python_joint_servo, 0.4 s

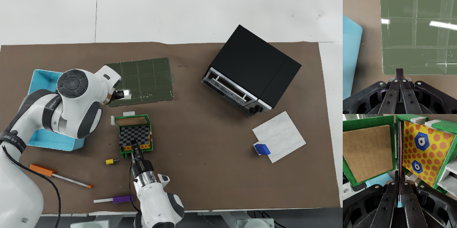R joints -69 -41 125 -123 36 189 116, 448 163 94, 70 37 -61, -64 -4 -77, 4. L joints -12 15 -8 -105 7 128 -26, 638 251 116, 13 3 -99, 11 -99 -1, 0. Camera 458 19 877, 14 -1 -99, -1 -100 1
right.servo_j([-1.197, -0.710, 2.177, -2.146, 0.628, 3.301, 2.030])
right.gripper.move(0.004)
left.servo_j([-0.207, 0.259, -0.139, -1.838, 0.115, 2.235, -0.455])
left.gripper.move(0.000)

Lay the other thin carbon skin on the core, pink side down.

right.servo_j([-1.248, -0.727, 2.231, -2.136, 0.621, 3.349, 2.028])
right.gripper.move(0.000)
